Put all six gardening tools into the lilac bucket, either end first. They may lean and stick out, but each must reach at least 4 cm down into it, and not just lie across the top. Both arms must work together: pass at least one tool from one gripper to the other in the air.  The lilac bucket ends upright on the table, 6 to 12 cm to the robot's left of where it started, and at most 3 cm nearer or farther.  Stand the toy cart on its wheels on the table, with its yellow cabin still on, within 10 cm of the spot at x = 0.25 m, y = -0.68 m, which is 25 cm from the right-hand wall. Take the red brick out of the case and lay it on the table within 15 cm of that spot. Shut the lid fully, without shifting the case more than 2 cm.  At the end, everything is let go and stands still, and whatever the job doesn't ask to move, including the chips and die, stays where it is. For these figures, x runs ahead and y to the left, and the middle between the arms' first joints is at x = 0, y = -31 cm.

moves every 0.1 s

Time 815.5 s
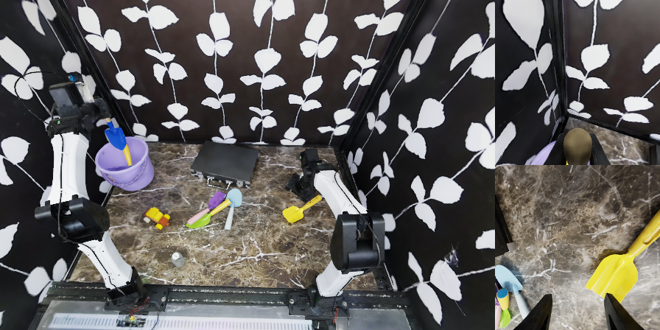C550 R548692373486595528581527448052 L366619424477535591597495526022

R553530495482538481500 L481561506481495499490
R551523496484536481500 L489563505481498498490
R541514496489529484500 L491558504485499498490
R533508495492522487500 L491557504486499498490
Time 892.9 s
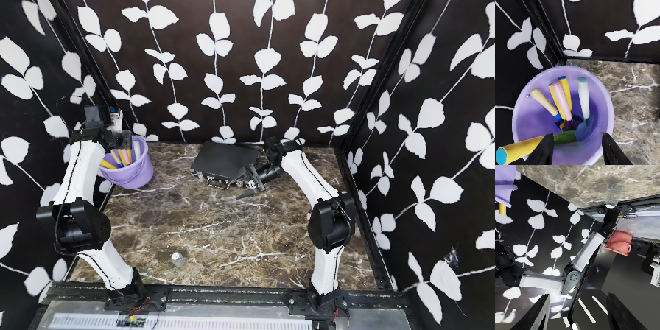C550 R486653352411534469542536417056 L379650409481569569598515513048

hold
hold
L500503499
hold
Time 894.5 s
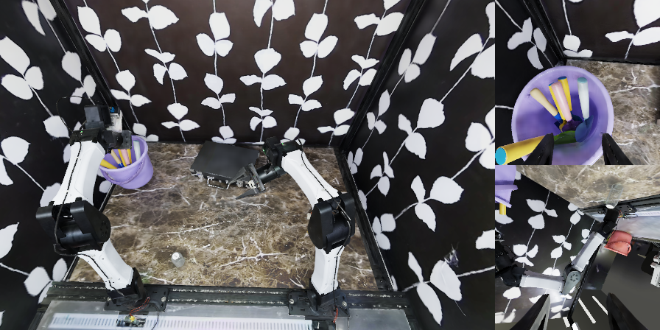C550 R486653352411534469542536417056 L379650409481569569598514513048

done
